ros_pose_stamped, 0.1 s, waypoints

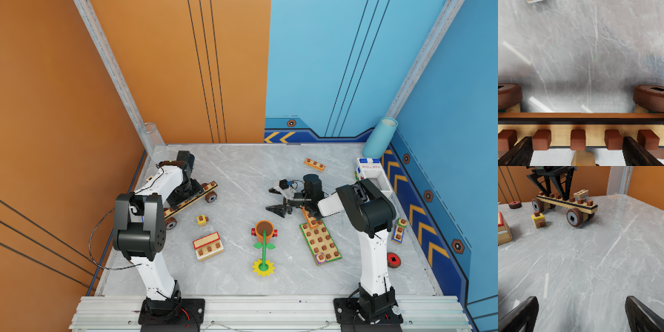R 388 -22 47, 18 95 -26, 98 -19 -1, 83. L 371 312 71, 17 14 -98, 64 -77 0, 85. Camera -135 58 871, 65 1 -76, 0 -100 -1
right_pose: {position: {x: 0.3882, y: -0.0224, z: 0.0466}, orientation: {x: -0.615, y: -0.504, z: -0.467, w: 0.388}}
right_gripper: {position: 0.0834}
left_pose: {position: {x: 0.3709, y: 0.3125, z: 0.0715}, orientation: {x: -0.936, y: -0.335, z: -0.104, w: 0.038}}
left_gripper: {position: 0.0849}

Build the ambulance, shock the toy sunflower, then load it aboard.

right_pose: {position: {x: 0.3878, y: -0.0225, z: 0.0461}, orientation: {x: -0.616, y: -0.504, z: -0.464, w: 0.389}}
right_gripper: {position: 0.0829}
left_pose: {position: {x: 0.3659, y: 0.3125, z: 0.0865}, orientation: {x: -0.936, y: -0.335, z: -0.101, w: 0.042}}
left_gripper: {position: 0.0843}
